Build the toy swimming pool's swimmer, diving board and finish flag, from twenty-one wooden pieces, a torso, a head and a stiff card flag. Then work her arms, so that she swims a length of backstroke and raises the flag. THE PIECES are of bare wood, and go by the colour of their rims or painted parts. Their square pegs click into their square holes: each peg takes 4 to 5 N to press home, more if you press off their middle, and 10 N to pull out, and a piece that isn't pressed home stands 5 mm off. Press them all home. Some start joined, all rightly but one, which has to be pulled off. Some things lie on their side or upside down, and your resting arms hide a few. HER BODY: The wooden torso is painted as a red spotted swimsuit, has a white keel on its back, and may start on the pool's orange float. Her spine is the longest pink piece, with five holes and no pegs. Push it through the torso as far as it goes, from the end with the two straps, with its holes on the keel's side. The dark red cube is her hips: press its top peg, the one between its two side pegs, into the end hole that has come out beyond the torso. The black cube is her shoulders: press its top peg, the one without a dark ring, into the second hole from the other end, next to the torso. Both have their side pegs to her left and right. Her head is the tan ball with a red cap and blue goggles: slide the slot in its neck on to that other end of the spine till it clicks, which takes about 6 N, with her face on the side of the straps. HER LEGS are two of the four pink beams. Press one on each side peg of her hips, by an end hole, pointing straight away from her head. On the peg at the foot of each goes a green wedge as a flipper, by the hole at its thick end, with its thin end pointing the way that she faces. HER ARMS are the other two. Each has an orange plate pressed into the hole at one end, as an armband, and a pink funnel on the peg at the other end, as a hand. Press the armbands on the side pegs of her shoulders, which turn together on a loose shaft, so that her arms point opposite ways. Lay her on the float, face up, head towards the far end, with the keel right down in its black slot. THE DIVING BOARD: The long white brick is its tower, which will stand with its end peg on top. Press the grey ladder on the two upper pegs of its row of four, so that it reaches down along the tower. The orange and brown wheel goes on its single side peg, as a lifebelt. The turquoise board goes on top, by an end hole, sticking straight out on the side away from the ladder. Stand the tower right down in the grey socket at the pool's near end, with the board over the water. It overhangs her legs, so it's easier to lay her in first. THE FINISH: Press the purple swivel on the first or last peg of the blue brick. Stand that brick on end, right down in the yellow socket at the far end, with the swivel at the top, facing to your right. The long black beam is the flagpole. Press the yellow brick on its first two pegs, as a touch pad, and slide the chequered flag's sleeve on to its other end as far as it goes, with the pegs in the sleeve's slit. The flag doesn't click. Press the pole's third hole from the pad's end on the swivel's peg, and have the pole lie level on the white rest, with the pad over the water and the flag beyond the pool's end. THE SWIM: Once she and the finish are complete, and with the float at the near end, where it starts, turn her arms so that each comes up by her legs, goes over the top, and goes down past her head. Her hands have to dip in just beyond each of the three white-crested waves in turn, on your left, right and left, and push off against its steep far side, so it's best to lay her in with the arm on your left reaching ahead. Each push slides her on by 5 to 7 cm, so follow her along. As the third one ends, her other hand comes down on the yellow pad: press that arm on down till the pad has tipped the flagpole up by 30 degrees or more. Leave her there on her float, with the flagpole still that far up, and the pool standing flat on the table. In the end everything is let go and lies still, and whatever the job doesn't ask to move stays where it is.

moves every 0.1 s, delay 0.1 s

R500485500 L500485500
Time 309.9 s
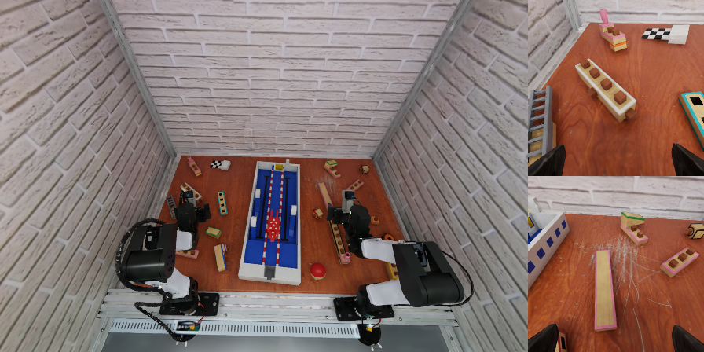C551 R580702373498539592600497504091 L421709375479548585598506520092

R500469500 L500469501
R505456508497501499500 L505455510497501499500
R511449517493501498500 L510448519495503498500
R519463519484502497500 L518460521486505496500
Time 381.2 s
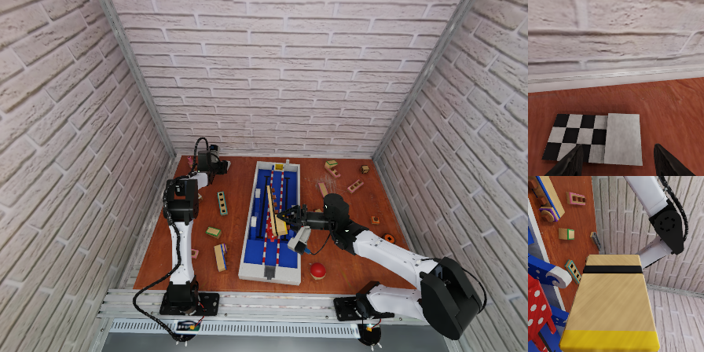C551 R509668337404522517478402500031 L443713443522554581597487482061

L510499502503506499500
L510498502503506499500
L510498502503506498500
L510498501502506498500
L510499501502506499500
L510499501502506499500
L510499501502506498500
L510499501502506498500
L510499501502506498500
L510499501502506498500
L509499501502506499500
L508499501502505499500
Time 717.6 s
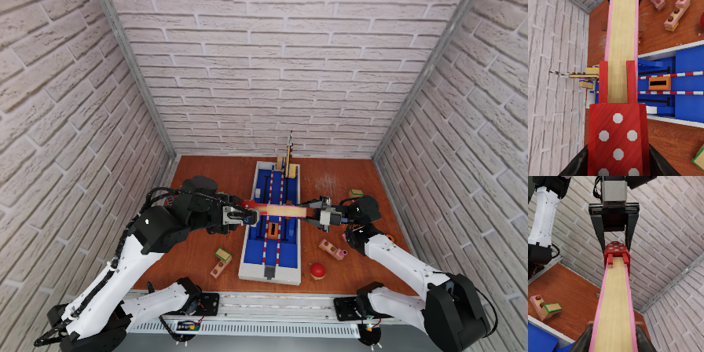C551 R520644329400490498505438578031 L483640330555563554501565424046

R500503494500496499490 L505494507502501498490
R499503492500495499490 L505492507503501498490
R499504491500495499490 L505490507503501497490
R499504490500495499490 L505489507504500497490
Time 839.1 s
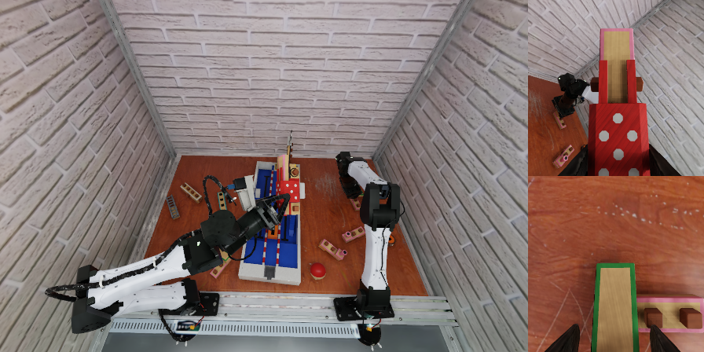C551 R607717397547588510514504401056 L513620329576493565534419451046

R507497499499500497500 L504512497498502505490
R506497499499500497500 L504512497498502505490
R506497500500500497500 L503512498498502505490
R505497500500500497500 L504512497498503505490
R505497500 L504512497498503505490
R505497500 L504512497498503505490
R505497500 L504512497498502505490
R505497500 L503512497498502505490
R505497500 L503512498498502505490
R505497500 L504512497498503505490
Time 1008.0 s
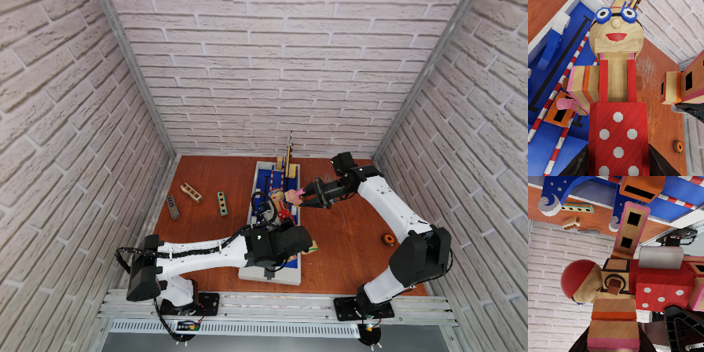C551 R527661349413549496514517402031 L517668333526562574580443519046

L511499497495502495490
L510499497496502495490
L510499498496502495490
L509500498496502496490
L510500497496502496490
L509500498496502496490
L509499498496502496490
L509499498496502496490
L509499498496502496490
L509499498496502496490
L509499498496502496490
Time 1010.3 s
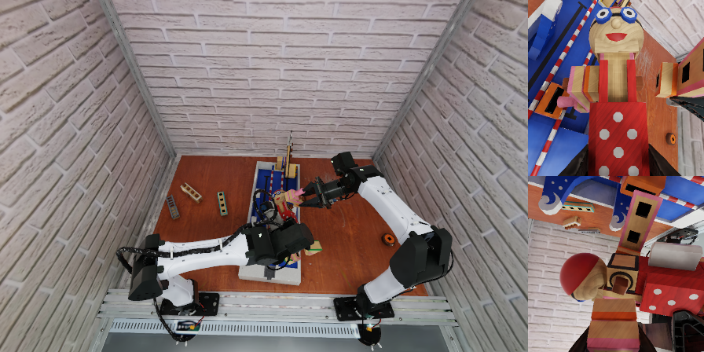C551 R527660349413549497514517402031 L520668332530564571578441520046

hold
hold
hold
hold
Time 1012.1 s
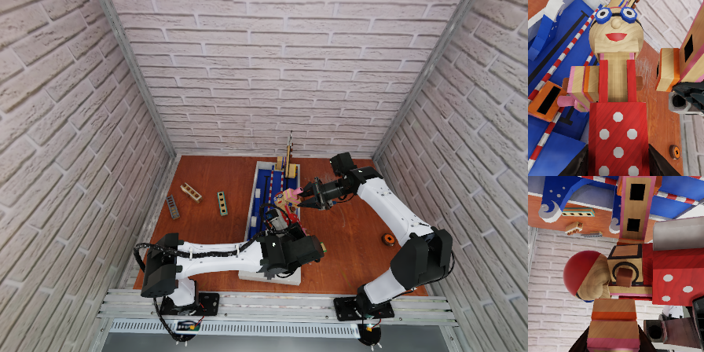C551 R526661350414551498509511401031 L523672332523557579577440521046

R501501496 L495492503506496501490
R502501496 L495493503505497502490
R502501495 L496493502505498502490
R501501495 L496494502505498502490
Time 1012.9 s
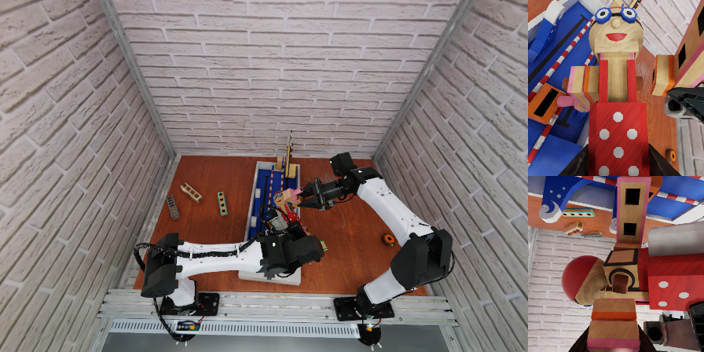C551 R526661350414551498509511401031 L523671333523556580576439522046

R502501496 L494495501504498503490
R502501496 L494495502504498503490
R502501495 L494495502504498503490
R502501495 L494495502504498503490
R502501495 L494495501504498503490
R502501496 L494495501504498503490
R502501496 L495495501504498503490
R501500496 L495496501504498503490
R501500497 L495496501503498503490
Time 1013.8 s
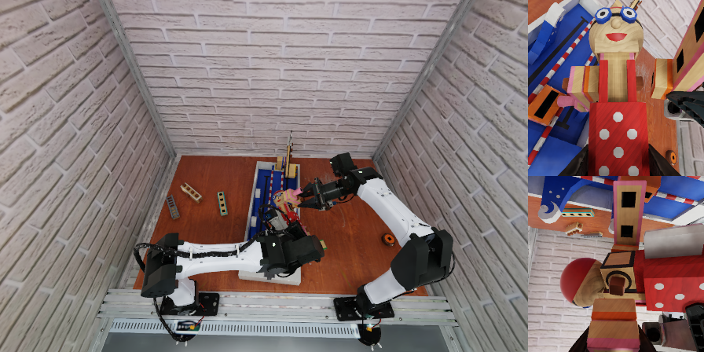C551 R526661349414551498509511401031 L523671333522555580576439521046

R501500497 L496496500503499503490
R501500497 L496497500503499503490
R501500497 L496497500503499503490
R501500497 L496497500503499503490
R501500498 L496497500503499503490
L496497500503499503490
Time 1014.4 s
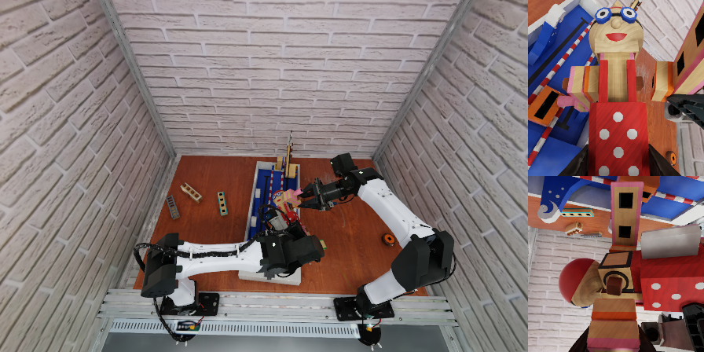C551 R526661349414551498509511401031 L523671333522555581576438521046

L496497500502499503490
L496498500502499503490
L497499501
L499499500
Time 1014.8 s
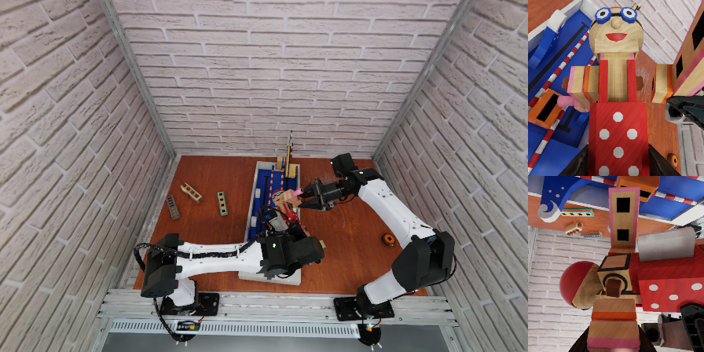C551 R526661349414551498509511401031 L522670333520553582577439521046

L499499500
hold
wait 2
R498502501
R496503501501499499490
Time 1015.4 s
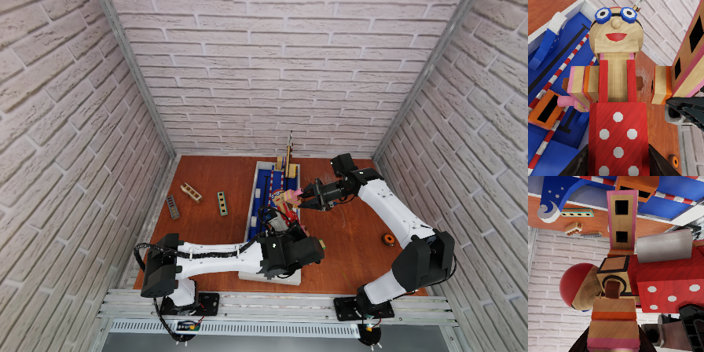C551 R526661349414551498508511401031 L522670333520553582577440521046

R497503501
R497502502
R498502503
R499502503 L501499500
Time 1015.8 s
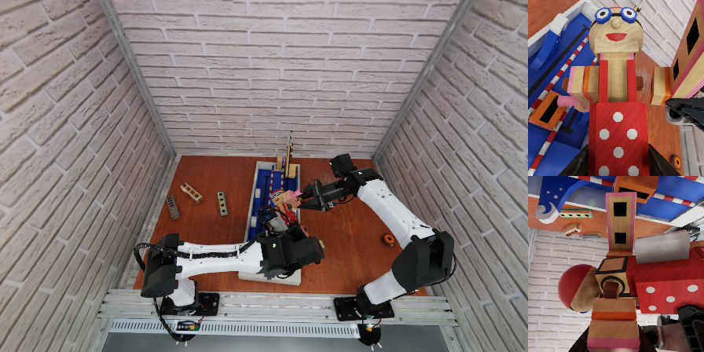C551 R526662348414552498509511401031 L522670333519554582578441520046

R499502503 L502499501
R498501503 L501498501
R498501503 L501498501
R498501503 L501498500
R498501503 L501498501
R498501503 L501498501
R499501502 L501498501
R499501502 L501498500
R499502502 L501498501
R499502502 L501498500
R499502502 L501498500
R499502502 L501498501
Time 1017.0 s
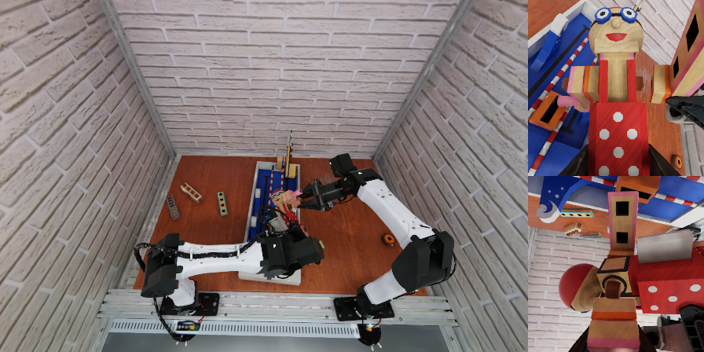C551 R525662348414551498509512401031 L522670333519553582578441520046

R500502502 L501498501
R499502501 L501498501
R499502502 L501498501
R500502501 L501498500
R500502502 L501498501
R500502502
R500502501
R500502502
R500502502
R500502502
R500502502
R500502502
R500502501
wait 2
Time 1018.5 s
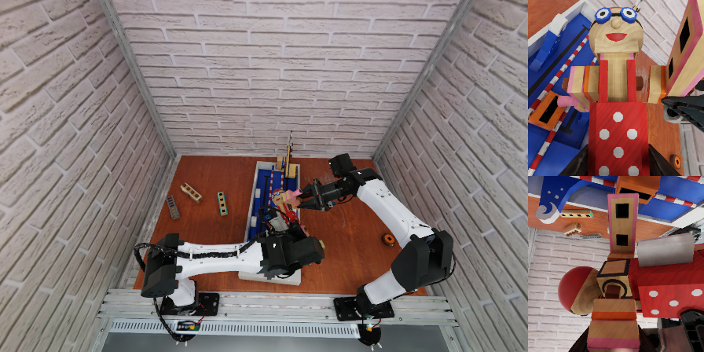C551 R525662349414552498509512401031 L522670333519553582578440520046

hold
R498501500500500501490 L501499500
R497503499500500502490 L502499500
R495505498 L503497500500500498490
R494506496498499502490 L504496499500500497490
R494503495 L504495500501501496490
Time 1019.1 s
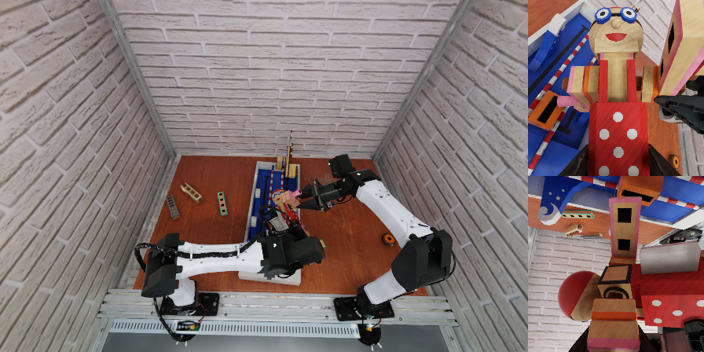C551 R525664349414551499509513401031 L522670333520553582577440520046

R495503494497499501490 L505493500501501495490
R495503493497499501490 L506492500501501495490
R495503493497499501490 L506492499501501495490
R496503493497498501490 L506492499501501495490
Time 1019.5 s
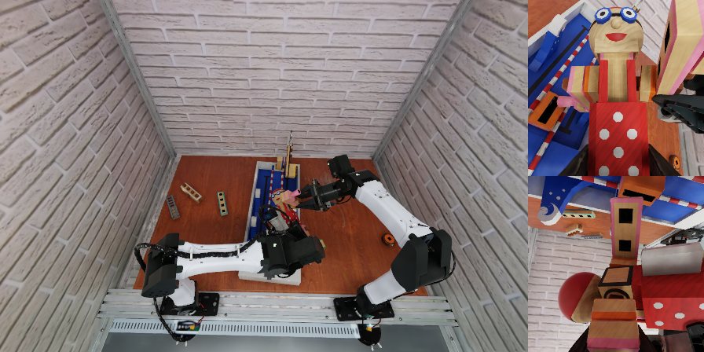C551 R524664349414551499509512401031 L522670333519553582578440520046

R496503493497498501490 L507492499501501494490
R496503494498498501490 L507492499501501495490
R497503494 L506493499501501495490
R498504497 L506492499501501495490
R498506499498499500490 L506492499501501495490
R499508501499500499490 L506491499501501495490
R500510504 L506490499502501494490
R501512506499501498490 L506488498502501494490
R502514507500501497490 L506487498502501494490
R503515508500502496490 L507486498502501493490
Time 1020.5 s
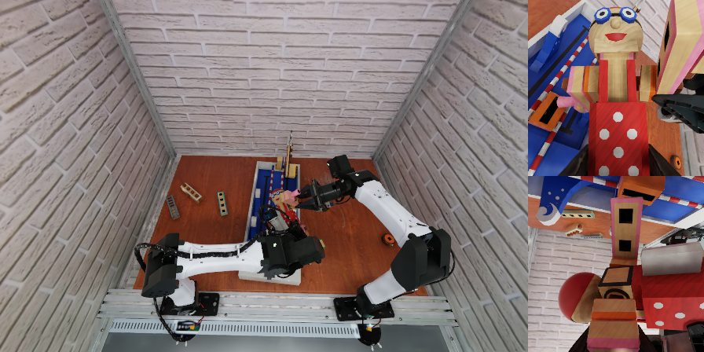C551 R524664350414550498509511401031 L522670333519554582578441521046

R504515509501502496490 L507485498503501492490
R504515509501502495490 L507484498503501492490
R503515509501502496490 L508484498503501492490
R502515508499499498490 L508484498503501492490
R502516507496497500490 L508484498503501492490
R501515505493494502490 L508484498503501492490
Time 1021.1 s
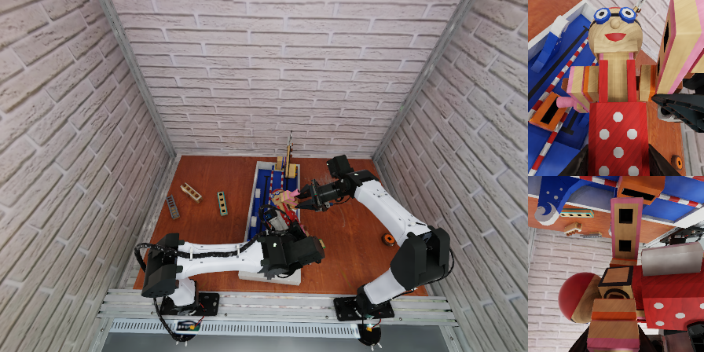C551 R524664350413549496510510401031 L521670333518554582579442521046

R501513502492492504490 L510484498503501491490
R501512500491491505490 L511485498503501491490
R502510499491490505490 L511485498502501491490
R501508497494493504490 L511486498502501491490
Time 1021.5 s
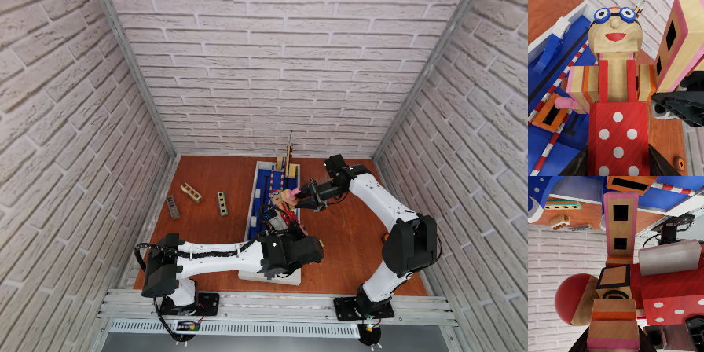C551 R523665350410540484518501402031 L521670333518554582579442521046

R501505495497495502490 L511487498502501492490
R499505493498497501490 L513485498502502491490
R497505492496498500490 L514484499502502490490
R495508491495498500490 L518478499503502487490
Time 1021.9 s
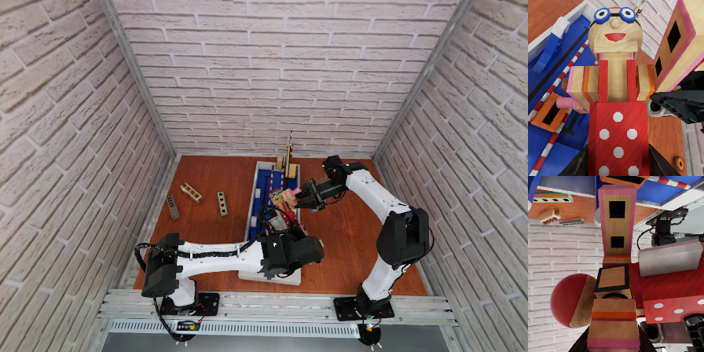C551 R523665350409538481521502402031 L521670333518554582578441521046

R494511489494497499490 L520473498504502485490
R493512488493497499490 L521470498504502484490
R493513488492497498490 L522468499504502483490
R493513487492497498490 L523465498505503481490
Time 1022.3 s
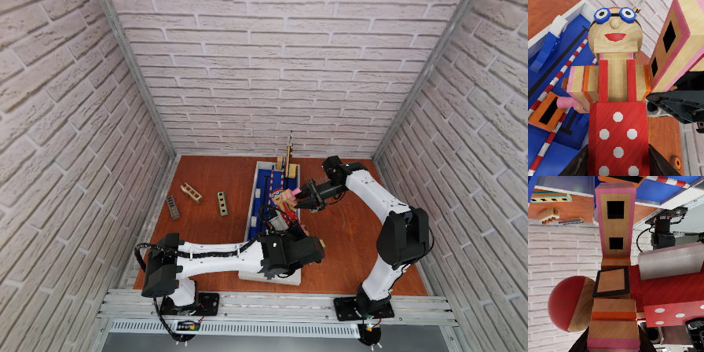C551 R523665350409537481521501402031 L522670333519553582578441520046

R492514486492497498490 L525462499505503480490
R492515485491496498490 L526460499506503479490
R492515485491496497490 L527459499506503478490
R492515485492496497490 L528456499506503477490
R491516485491496497490 L530453498506503476490
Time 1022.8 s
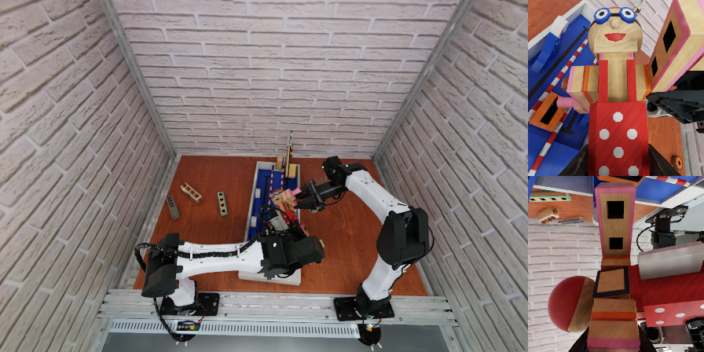C551 R523665350409536480521500402031 L522670333519554582578441520046

R491516485491496497490 L530453498506503476490
R491516485492496497490 L530453498506503476490
R491516485492496497490 L530453499506503476490
R491516485492496497490 L530453499506503476490
R491516485492496497490 L530453499506503475490
R491516485492496496490 L530453499506503475490
R492516485492496496490 L530453499506503475490
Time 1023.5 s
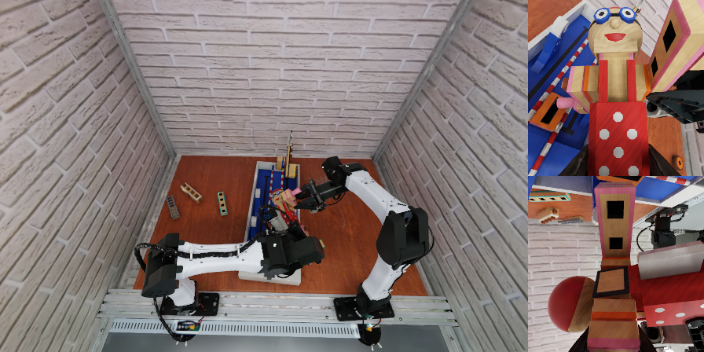C551 R523666350409536480521500402031 L521670333519554582578441520046

R492515485492496496490 L530453499506503475490
R494512490495497497490 L522466499505502482490
R496509494497498497490 L515479500504501489490
R496508495497499497490 L513482500503501491490
R498504497497499499490 L507490500502500495490
R499500498498500500490 L502498500501500499490
R500498499 L498503500500500501490
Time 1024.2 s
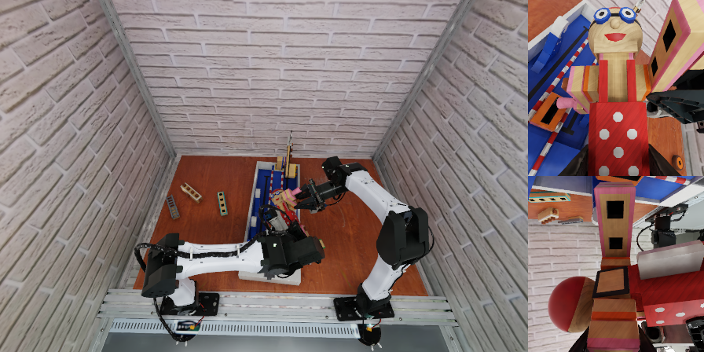C551 R523666350409536480521499402031 L521670333519554582578442520046

R500497499499500501490 L498504500
R501495500 L494508500499499504490
R501493500500501502490 L491511500499499506490
R502492501 L489514500498499507490
R502491501 L488516499498499508490
R502492501 L488516499498499508490
R501492500 L488515499498499508490
R501493500 L490513499498499507490
R500494499 L492511499499499505490
R500495499 L494508500499499504490
R500497498499500501490 L496506500499499503490
R500497499 L496507500499499503490
R500496499 L496507500499499503490
R501496499 L496507500499499503490
R501496499 L496507500499499503490
R501496499 L496507500499499503490
R500496499 L496506499499500503490
R501497499 L496506499499500503490
R500496499 L496506499499500503490
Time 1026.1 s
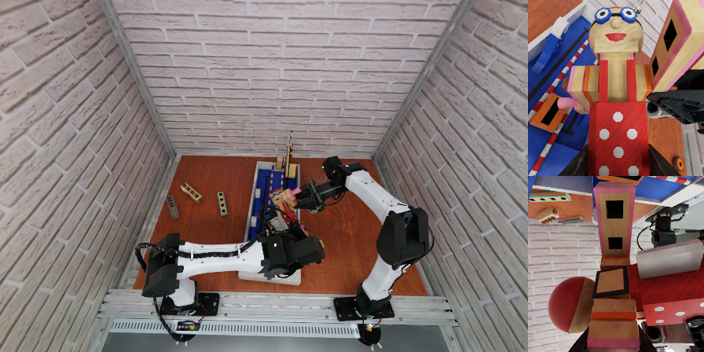C551 R523665350409536480521499402031 L521670333518553583579442521046

R500496499 L496506499
R500496499 L496506499
R501497499 L496506499
R501496499 L496506499
R500497499 L496506499
R500497499 L496506499
R500496499 L496506499
R500497499 L496506499
R501496499 L496505499
R501496499 L497505499
R500497499 L497505499
R500496499 L497505499
R500496500 L497505499
R500496499 L497505499
R500496499 L497505499
R501496499 L497505499
R501496499 L497504500
R501496500 L498504500
R500496499 L498503500
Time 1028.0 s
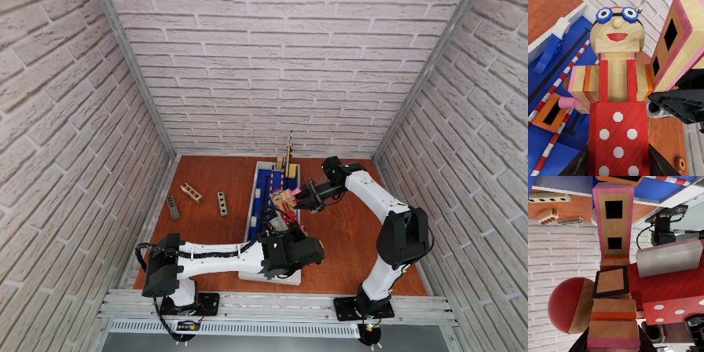C551 R522666350409536480521499402031 L521670333517553583579442521046

R500495500 L499503499
R500495499 L499502499
R500496499 L500501500500500500490
R500497499 L501499500
R500498499499500501490 L502497501500500498490
R500500499 L503495501
L503495501501500497490
R500501499498500500490 L503494501
R501500500500499500490 L501496500499501498490
R501500500502498501490 L498498500497502500490
R501499500505496502490 L497496500494505499490
R501499500508495502490 L497494499491507498490
R501497500510493503490 L497491499489509496490
